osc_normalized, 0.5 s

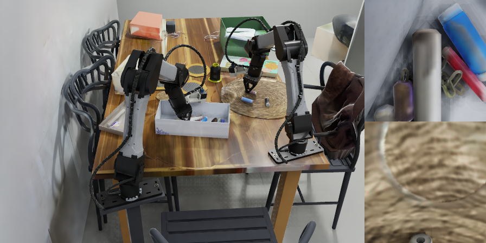R 426 -337 23, 12 10 -99, 70 -72 2, 20. L 308 12 29, 9 -33 -94, -100 -5 -8, 33. Camera -790 398 873, 76 -26 -60, -33 -95 -1

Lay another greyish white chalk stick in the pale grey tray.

[0.011, -0.001, 0.008, 0.004, -0.009, 0.000, 0.37, -0.002, 0.000, -0.012, 0.000, 0.000, 0.000, 0.31]
